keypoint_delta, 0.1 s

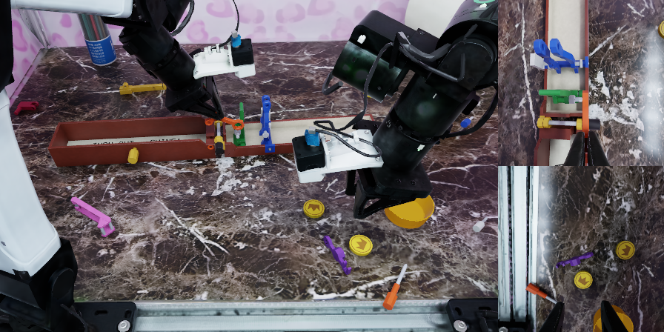R 131 411 337, -27 96 3, -8 -6 100, 31. L -63 430 543, 50 86 10, 8 7 -99, 5. Camera 540, -2 72 70, 100 2 0

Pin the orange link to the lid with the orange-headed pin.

R505513479533506505514505492 L499506497494504491496507480
